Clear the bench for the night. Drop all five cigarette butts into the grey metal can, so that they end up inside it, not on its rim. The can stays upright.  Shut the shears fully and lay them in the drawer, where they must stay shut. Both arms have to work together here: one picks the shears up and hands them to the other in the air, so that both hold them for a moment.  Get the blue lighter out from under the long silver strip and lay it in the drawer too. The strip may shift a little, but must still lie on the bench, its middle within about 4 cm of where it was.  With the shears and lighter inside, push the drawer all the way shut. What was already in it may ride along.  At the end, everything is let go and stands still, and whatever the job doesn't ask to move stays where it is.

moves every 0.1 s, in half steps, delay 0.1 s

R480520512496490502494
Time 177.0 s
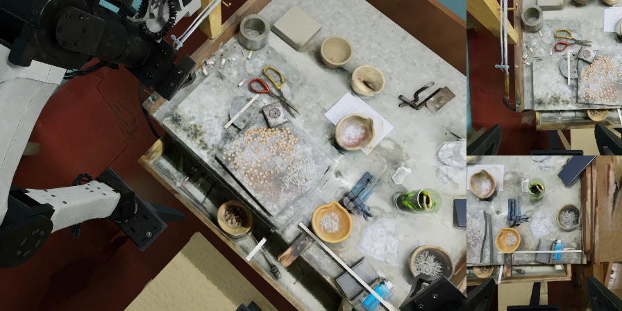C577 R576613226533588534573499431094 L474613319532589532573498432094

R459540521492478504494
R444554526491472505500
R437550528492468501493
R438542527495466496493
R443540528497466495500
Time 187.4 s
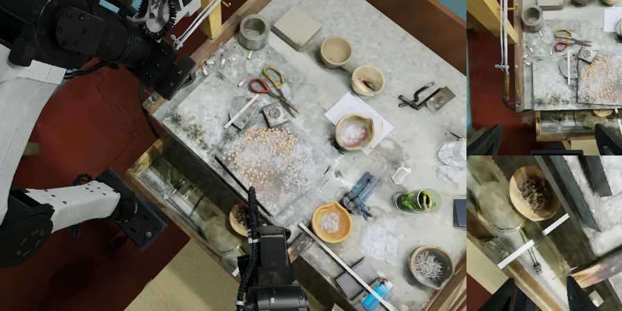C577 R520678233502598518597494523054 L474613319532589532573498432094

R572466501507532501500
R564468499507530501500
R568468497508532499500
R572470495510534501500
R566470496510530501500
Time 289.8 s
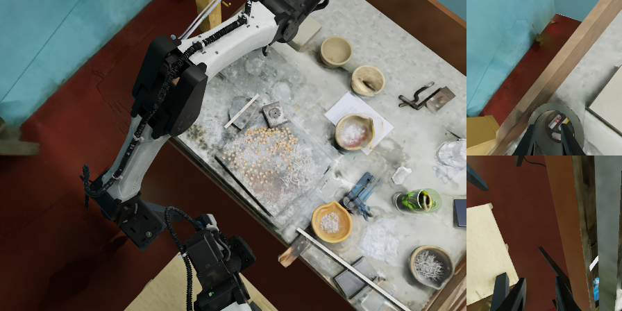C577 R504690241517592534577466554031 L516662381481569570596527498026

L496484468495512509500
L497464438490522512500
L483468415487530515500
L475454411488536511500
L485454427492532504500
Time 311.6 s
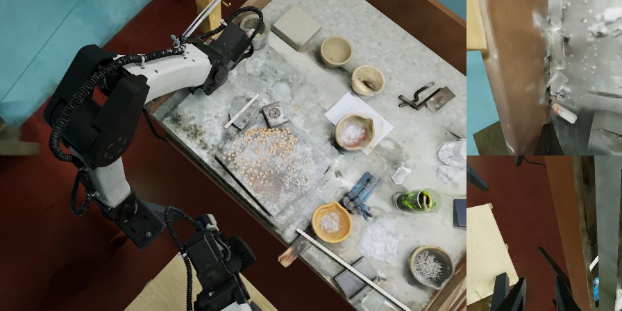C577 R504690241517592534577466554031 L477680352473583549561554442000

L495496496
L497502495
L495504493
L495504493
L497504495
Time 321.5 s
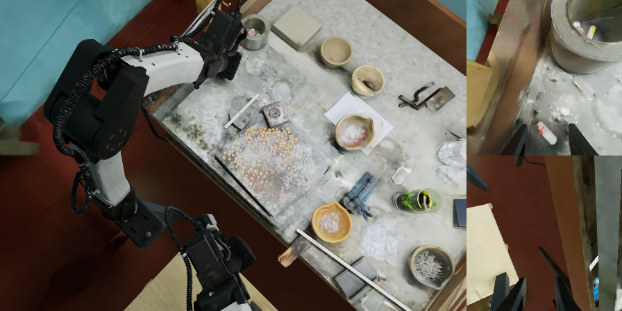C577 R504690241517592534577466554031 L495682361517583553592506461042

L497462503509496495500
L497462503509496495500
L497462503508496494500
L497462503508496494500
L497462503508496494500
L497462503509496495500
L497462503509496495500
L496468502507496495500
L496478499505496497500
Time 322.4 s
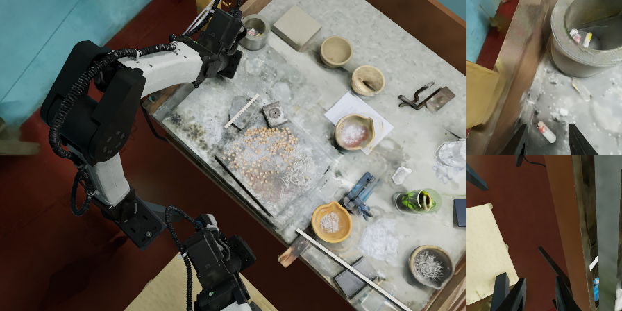C577 R504690241517592534577466554031 L495680362518582555592506461042

L496482499505496497500
L496482499505496497500
L496482499505496497500
L497480500505496497500
L497480500505496497500
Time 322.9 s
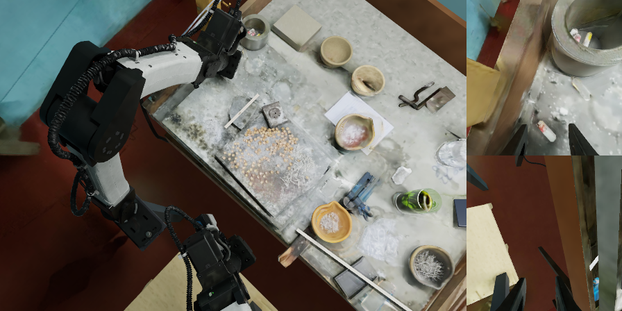C577 R504690241517592534577466554031 L495680361518582554592505461042

L497480500505496497500
L497480500505496497500
L497480500505498497500
L499480502505498497500
L499486504
L497492503
L499494502
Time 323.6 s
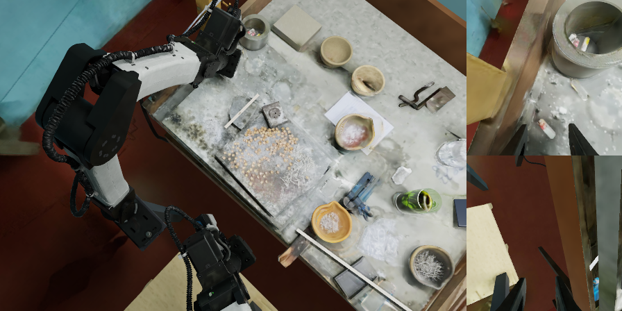C577 R504690241517592534577466554031 L495678361519581556592504462042

L499494502
L499494502
L499494502
L499494502
L499494502
L499496502
L499498502
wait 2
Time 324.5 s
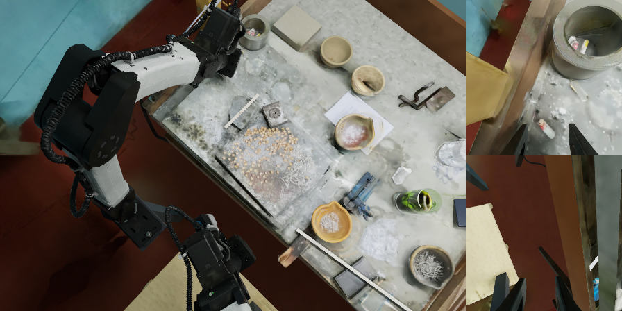C577 R504690241517592534577466554031 L495677361519580556593504462042

hold
L496506502
L494510500497498503500
L492516501
L492520501495498503500
L491526498493498505500
L491528498493498505500
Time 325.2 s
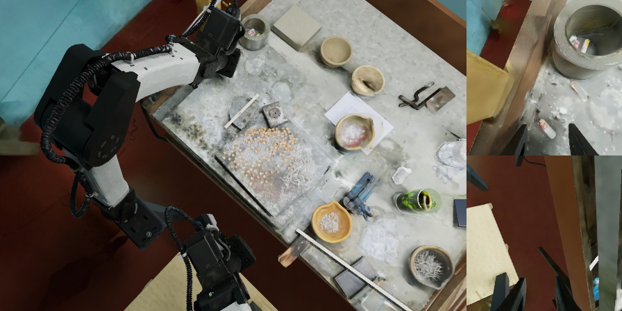C577 R504690241517592534577466554031 L495678361519580557593504463042

L493534496491500505500
L491540495489500507500
L491544495489500507500
L491548492488500508500
L489554491487500510500
L489556491487500510500
L491556489487500510500
L491556489487500510500
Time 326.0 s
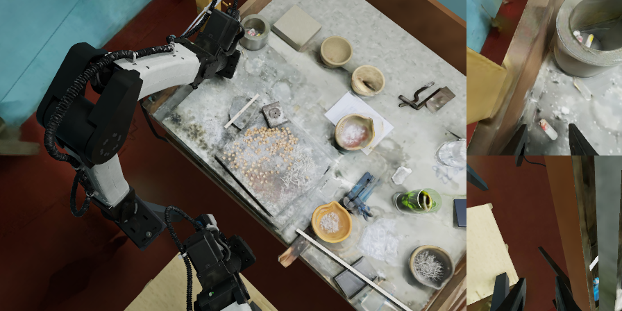C577 R504690241517592534577466554031 L495680361518581555593504463042

L489554491487500510500
L491556489487500510500
L489556488487500510500
L491554489487500510500
L489554488487500510500
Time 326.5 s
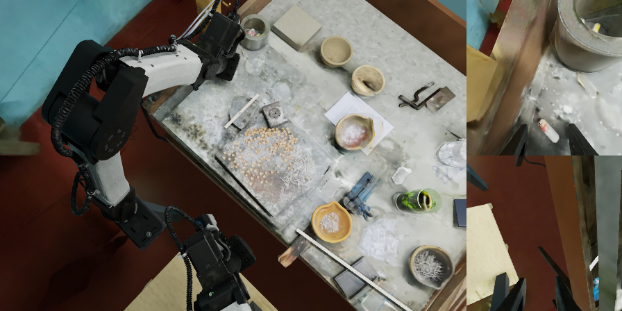C577 R504690241517592534577466554031 L494683361517583553593505463042

L489556488487500510500
L489558488487500510500
L500500500500500500500
L500500500
hold
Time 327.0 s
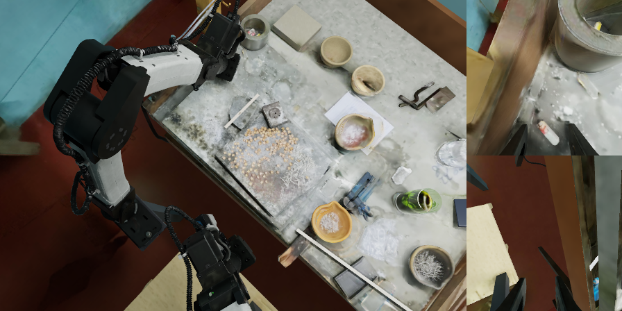C577 R504690241517592534577466554031 L494683361517583554593505463042

hold
L498502499499500502495
L498502499499500502495
L498502499499500502493
L498502499499500502493
L498502499499500502493
L498502499500500500493
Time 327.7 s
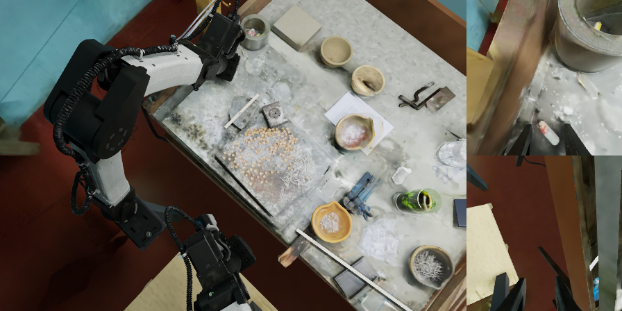C577 R504690241517592534577466554031 L494683361517583554593505463032

L498502499499500502493
L498502499499500502493
L498502499500500500493
L498502499499500502493
L498502499499500502493
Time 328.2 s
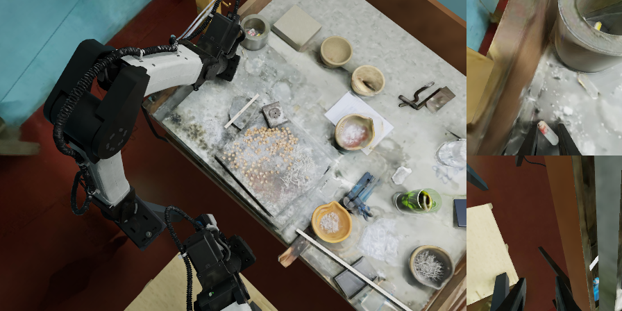C577 R504690241517592534577466554031 L494683361517583554593505463021

L498502499500500500495
L498502499500500500495
L498502499499500502506
L498504499499500502506
L500504497
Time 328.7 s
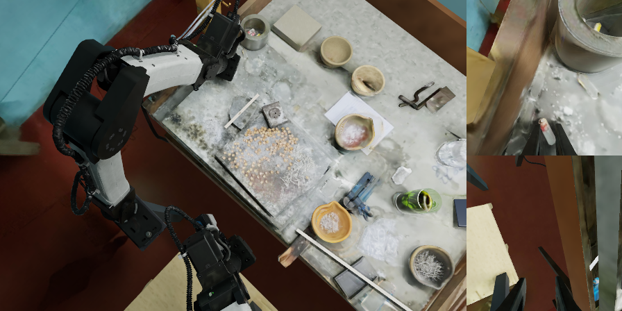C577 R504690241517592534577466554031 L494683361517583554593505463015

L500504497
L500506497497500500506
L500506497
L500506497
L500506497497500500506
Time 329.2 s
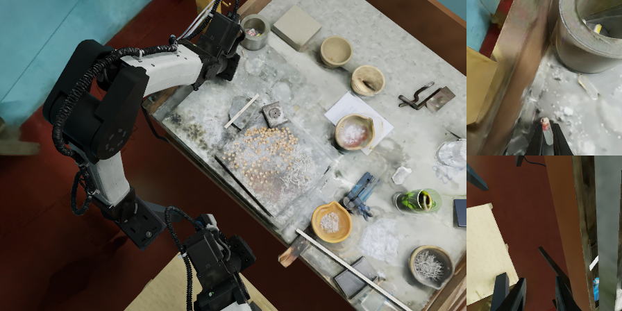C577 R504690241517592534577466554031 L494683361517582554593505463011

L500506497
L500506497
L500506497
L500508497
L500506497
L500506497
L500506497
L500506497
L500506497
L500506497
L500506497
L500506497
L500506497
L500506497
L500506497
L500506497
L500506497
L512478502505500504500
L523448507510498503500
L547436506512498513500
L569424508516496521500
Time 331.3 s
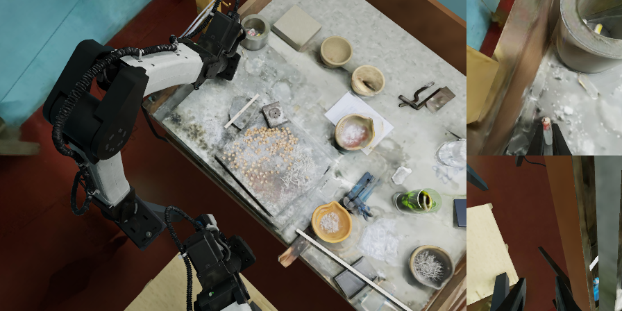C577 R504690241517592534577466554031 L495682361516583554593506464009

L567432507516496521506
L560444509515492526500
L546460510511486533500
L538464535513482534500
L532464545515482531500
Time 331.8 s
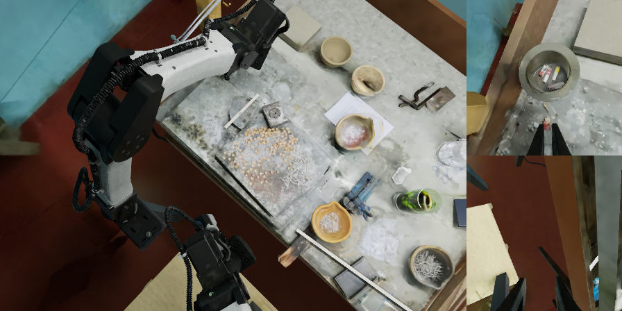C577 R504690241517592534577466554031 L511668364508579561592518465009

L511472549514482527500
L493488530510486522500
L488496527509488518500
L488498527508490515500
L495494537511490512500
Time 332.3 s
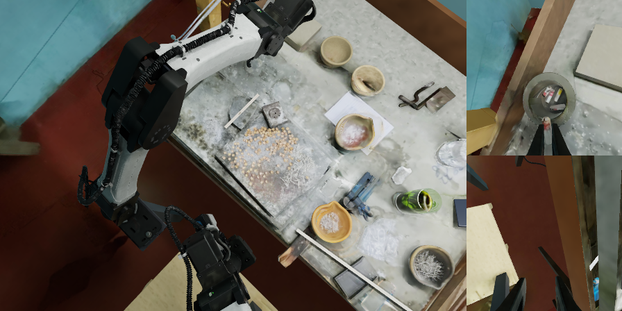C577 R504690241517592534577466554031 L515664371496576565591529472009

L496494533511490512500
L494494529509492511500
L491494529508492509500
L490494528508492509500
L490494531509492508500
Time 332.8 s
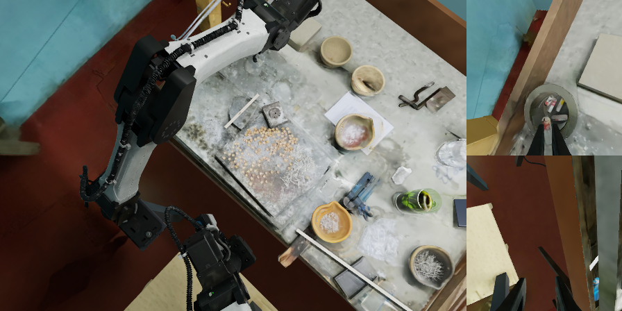C577 R504690241517592534577466554031 L516663375492574567591533475008

L490496528508492509500
L489496525508492509500
L490496521506494508500
L490498515506494508500
L490498512508496506500
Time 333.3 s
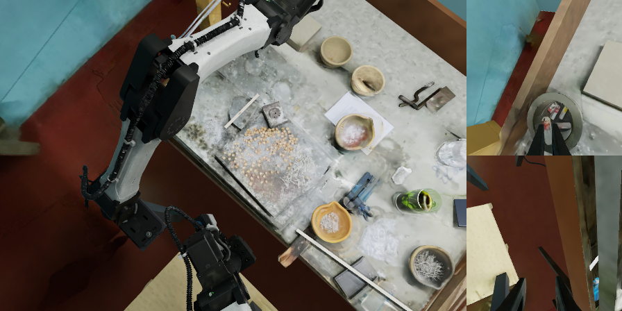C577 R504690241517592534577466554031 L516663378490573568591534477008

L491498514508496506500
L493498512506496505500
L493498512506496505500
L493498512506496505500
L493498512506496505500
L493498512506496505500
L493498512506496505500
L497498510505498504500
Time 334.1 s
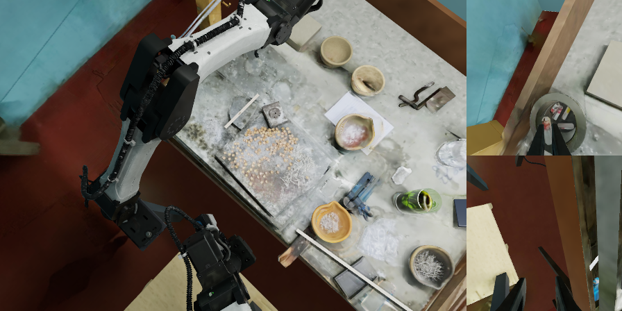C577 R504690241517592534577466554031 L515663378487572568591536479008

L501496508
L503494505
L503494505
L503494505
L503494505
L503494505
L503494505
L503494505
L502496504
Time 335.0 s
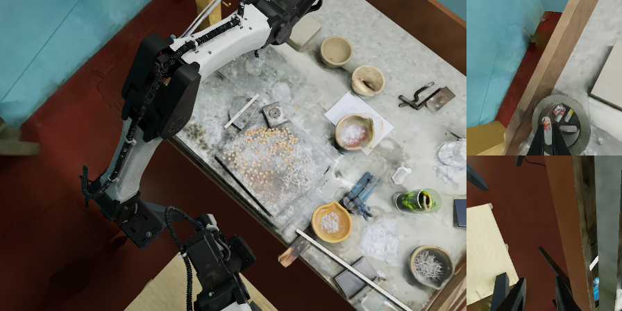C577 R504690241517592534577466554031 L515663379486571569591537480008

L503498503
L503498503
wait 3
L503498503502500501519
L503498503503500500519
L502498501501500498511
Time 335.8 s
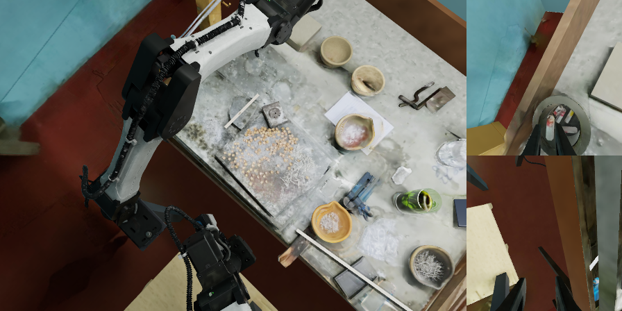C577 R504690241517592534577466554031 L515663379486571569591537480021

hold
hold
hold
L520486480500506503511
L539472460499512504511
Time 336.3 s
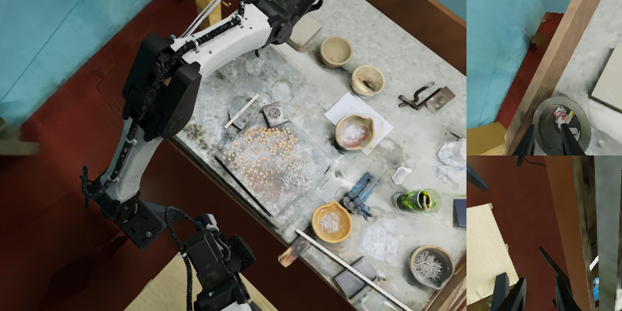C577 R504690241517592534577466554031 L515663380486571569591537480029

L555460444499516507506
L544458420492516509509
L523462402485514511509
L495468397481510513505
L481460416485504508500
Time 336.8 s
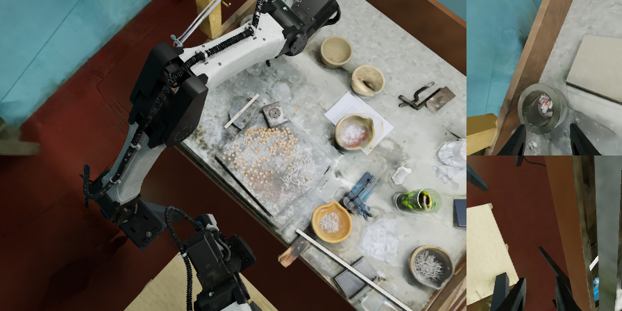C577 R504690241517592534577466554031 L522661370488572568587541472045

L461434407485502506500
L447418392481502505500
L454430406483502504500
L471450431487502500500
L485482453490502499500
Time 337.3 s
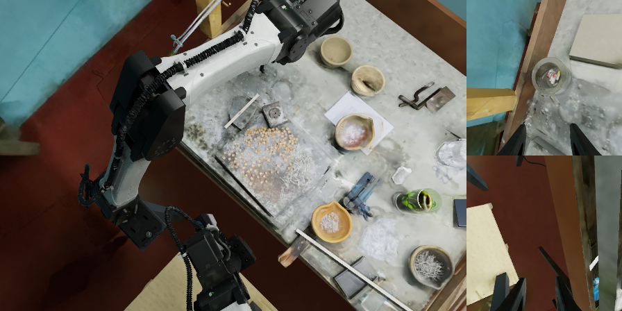C577 R504690241517592534577466554031 L517650359486575564584543468045

L487502463489500501500
L490502465489500501500
L493496468490500499500
L495496469491502498500
L496494471493502496500
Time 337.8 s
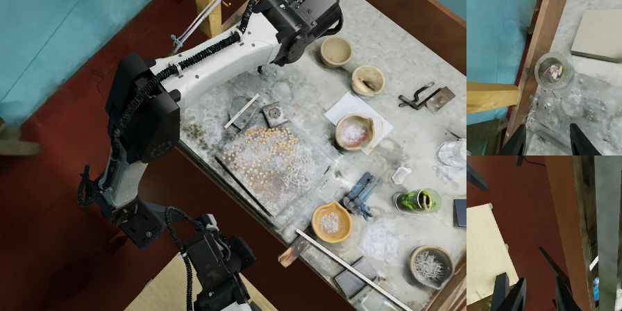C577 R504690241517592534577466554031 L515650357485576563584544467045

L498494472493502496500
L498494472493502496500
L498494472494502498500
L498494472494502498500
L498494472494502498500
L496494473494502498500
L498494472494502498500
L498494472494502498500
L498494472494502498500
L496494473494502498500
L498494472494502498500
L498490475495500496500
L498486477
L497486479
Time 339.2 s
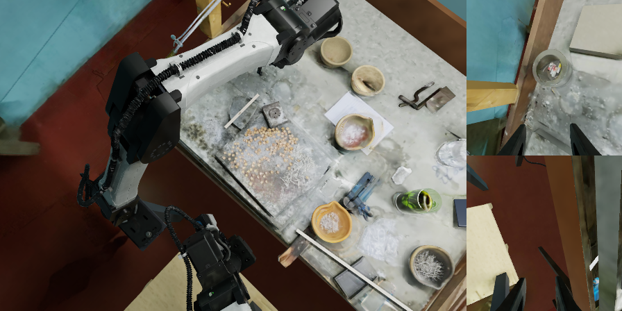C577 R504690241517592534577466554031 L515651356485577562584543467045

L497486479
L497486479
L497486479
L497486479
L497486479
L497486479
L497486479
L497486479
L498486480
L499490486
L496498492
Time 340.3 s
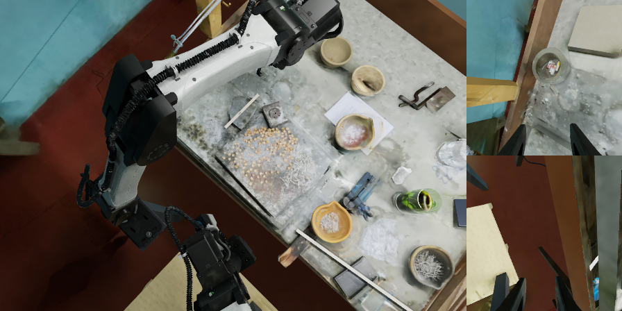C577 R504690241517592534577466554031 L515648354486578561584541466045

L497504497
L497504497
hold
hold
hold
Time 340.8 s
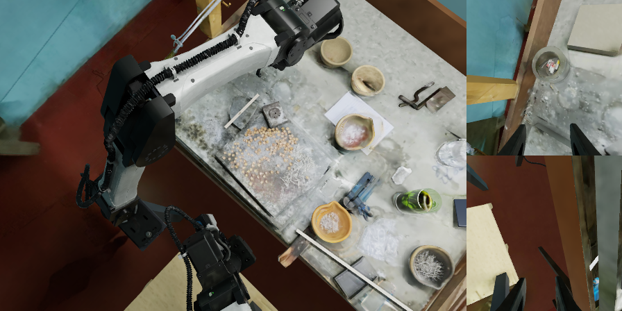C577 R504690241517592534577466554031 L515649353486578561584541466045

hold
hold
hold
hold
hold
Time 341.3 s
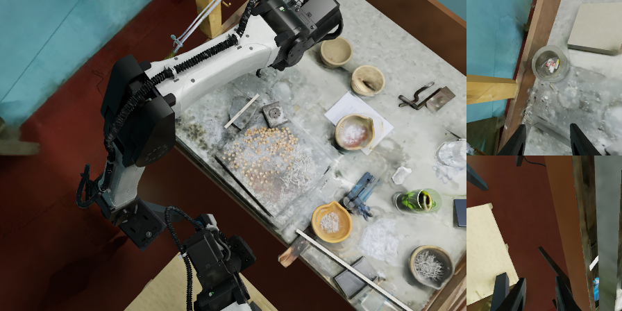C577 R504690241517592534577466554031 L515649353486578561584541466045

hold
hold
hold
hold
hold
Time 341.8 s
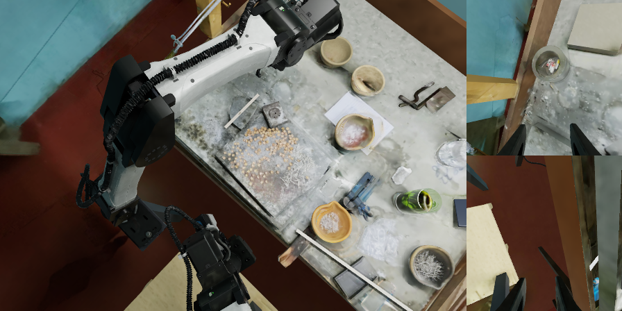C577 R504690241517592534577466554031 L515649353486578561584541466045

done
